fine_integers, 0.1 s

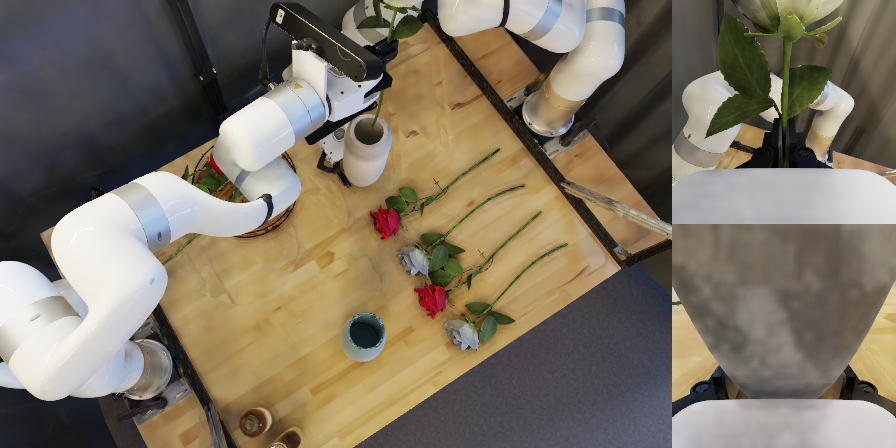R 106 -84 23, -96 -2 -27, -2 100 0, 76. L 121 -111 497, 17 -95 -24, -96 -22 18, 3. Camera -252 230 1258, 23 -15 -96, -55 -84 0
10587,-8398,2331,173,-18469,149,7632,12073,-11077,49720,16144,-11160,10802,292

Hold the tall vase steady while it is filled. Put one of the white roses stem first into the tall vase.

10588,-8398,2333,170,-18462,160,6624,11728,-11174,48319,16178,-11237,10791,0
